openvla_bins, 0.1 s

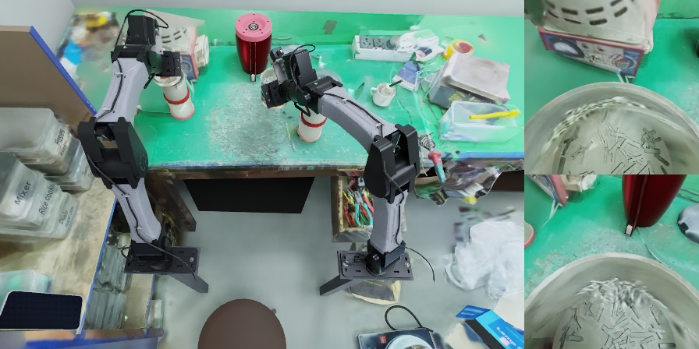R 41 -267 913, -38 -30 88, 88 -42 23, 83. L -306 -335 908, -6 -28 96, 100 -4 6, 85. Camera 892, 1 -46 -89

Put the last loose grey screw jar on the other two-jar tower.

130 128 127 128 128 129 222 128 128 129 128 128 128 228
